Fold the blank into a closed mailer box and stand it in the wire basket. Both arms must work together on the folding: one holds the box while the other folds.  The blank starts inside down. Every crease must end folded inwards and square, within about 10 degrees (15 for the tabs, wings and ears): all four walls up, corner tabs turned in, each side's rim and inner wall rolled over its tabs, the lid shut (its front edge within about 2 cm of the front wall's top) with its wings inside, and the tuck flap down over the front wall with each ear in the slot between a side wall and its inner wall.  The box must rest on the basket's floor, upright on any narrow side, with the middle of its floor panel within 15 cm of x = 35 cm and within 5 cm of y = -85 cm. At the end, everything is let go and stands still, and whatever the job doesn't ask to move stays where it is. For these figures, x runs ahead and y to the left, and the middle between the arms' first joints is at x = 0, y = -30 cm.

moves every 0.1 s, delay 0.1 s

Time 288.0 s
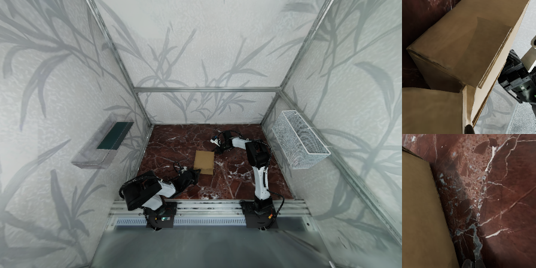C550 R519720377427568500543547577000 L495708335557544570507413549002

L499492504505499499500
L499493504504498499500
L499494504504498499500
L499495504504498500500
L499497503
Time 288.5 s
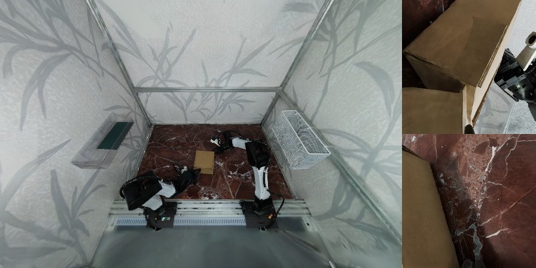C550 R519720377427568500543547577000 L495707335557541571505412546002

L500498501
hold
hold
hold
R511495501
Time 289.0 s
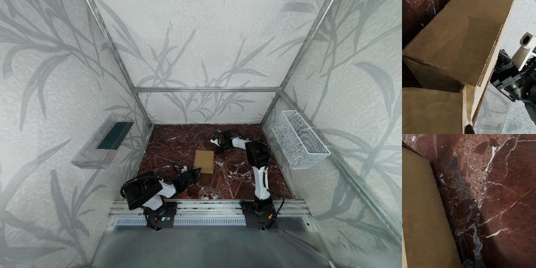C550 R519720377427568500543547577000 L495706336556539573505411545002

R521491503
R531487503
R536483506
R541471498504503500500
R543459490508506500500
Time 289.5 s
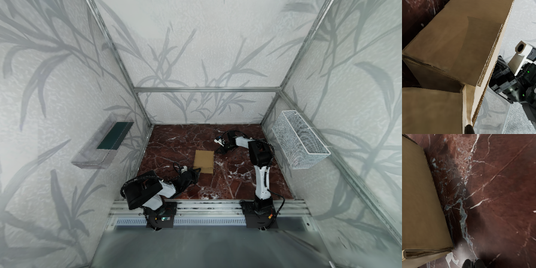C550 R530720377426568499544549575000 L495706336556539573505411545002

R546447482511509500500
R547439482514511500500
R548440485515512499500
R548446484514513499500
R549450482513513498500
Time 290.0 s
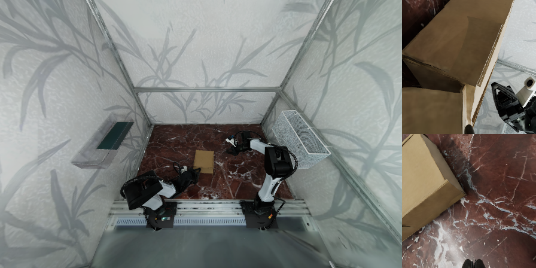C550 R549702368427566517555541573000 L495706336556539573505411545002

R549452479511513498500
R533465486508509498500
R516479492505504499500
R503492495
R500496496
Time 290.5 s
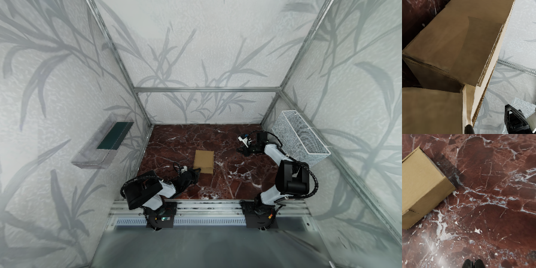C550 R562691363431565532564534569000 L495706336556540573505411545002

R500495497
R500494499
R500494499
R500494500
R500494500
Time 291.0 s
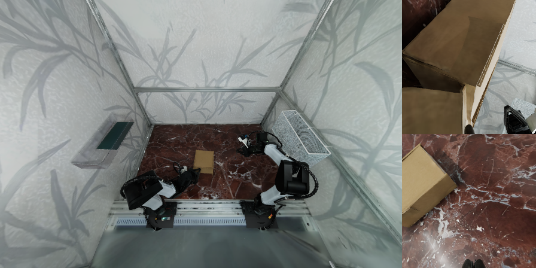C550 R562691363431565531564535569000 L495706335556540573505411545002

R500496500
R500498500
hold
hold
hold
L505494500501501508500
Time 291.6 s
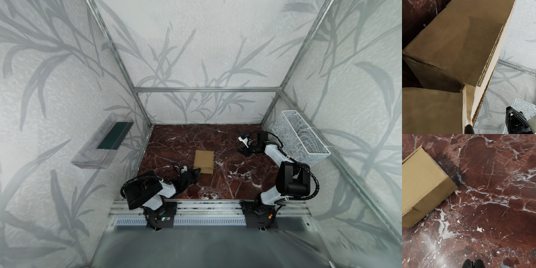C550 R562690363431565532564534569000 L495706335556540573506411545002

L510488499502501516500
L515480500505501522500
L514479501506500526500
L508490500507498531500
L504496499507498533500
